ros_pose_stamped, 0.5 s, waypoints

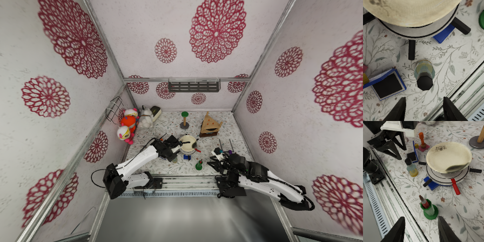R 93 -131 218, 42 73 -55, 79 -59 -19, 41. L 163 127 138, 16 -21 -97, -80 -60 0, 48. Camera -129 58 897, 64 0 -77, -1 -100 -1
right_pose: {position: {x: 0.0928, y: -0.1310, z: 0.2182}, orientation: {x: -0.806, y: -0.354, z: -0.382, w: 0.283}}
right_gripper: {position: 0.0405}
left_pose: {position: {x: 0.1631, y: 0.1273, z: 0.1376}, orientation: {x: 0.888, y: -0.441, z: 0.118, w: 0.058}}
left_gripper: {position: 0.0476}

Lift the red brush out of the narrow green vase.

right_pose: {position: {x: 0.0961, y: -0.1193, z: 0.1661}, orientation: {x: -0.769, y: -0.443, z: -0.401, w: 0.230}}
right_gripper: {position: 0.0416}
left_pose: {position: {x: 0.1631, y: 0.1272, z: 0.1380}, orientation: {x: 0.888, y: -0.441, z: 0.119, w: 0.058}}
left_gripper: {position: 0.0484}
